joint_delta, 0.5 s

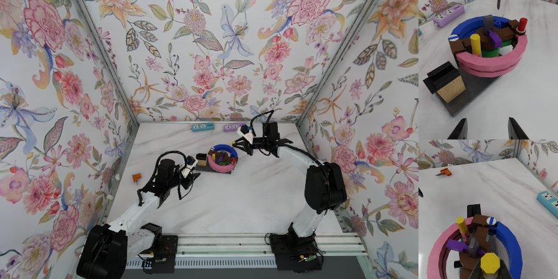R joints 13 102 73 -11 -54 -34, 409 -67 198, 25 89 -38, 96 -28 0, 13. L joints -18 63 29 2 29 16, 282 129 144, 56 -68 -47, -77 -64 1, 36. Camera -128 70 892, 63 -1 -77, -1 -100 0

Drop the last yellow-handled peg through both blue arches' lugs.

R500508482526499500487 L500500500500500500501
